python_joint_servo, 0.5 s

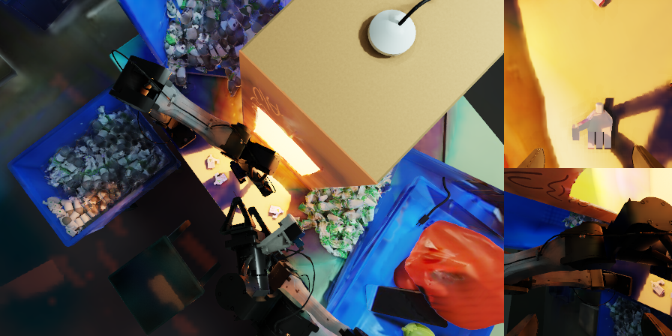R joints 107 46 64 -48 42 92, 43 -64 346, 46 81 -38, 12 -47 -87, 79. L joints -65 93 53 -33 10 29, 118 -2 50, -2 -34 -94, -100 9 -1, 66. Camera 79 -42 974, 4 6 -100, 80 -60 0
right.servo_j([1.862, 0.809, 1.121, -0.844, 0.728, 1.601])
right.gripper.move(0.079)
left.servo_j([-1.126, 1.615, 0.929, -0.577, 0.168, 0.513])
left.gripper.move(0.066)

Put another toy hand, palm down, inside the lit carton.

right.servo_j([1.862, 0.817, 1.116, -0.838, 0.726, 1.600])
right.gripper.move(0.080)
left.servo_j([-1.151, 1.689, 0.896, -0.477, 0.159, 0.481])
left.gripper.move(0.067)
